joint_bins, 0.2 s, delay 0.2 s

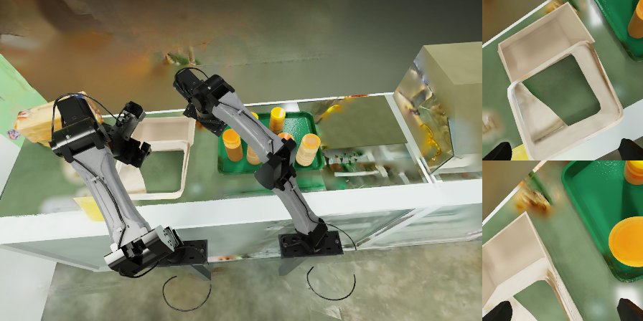R joints 46 130 151 -87 14 77, 375 95 234, 44 10 -89, -49 -80 -33, 88. L joints 28 71 95 -86 22 54, 241 290 311, 55 -11 -83, -46 -87 -19, 89. Camera -175 2 897, 50 -1 -86, -6 -100 -2

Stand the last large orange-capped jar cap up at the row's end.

128 125 123 131 128 129 247 129 128 128 128 128 129 248
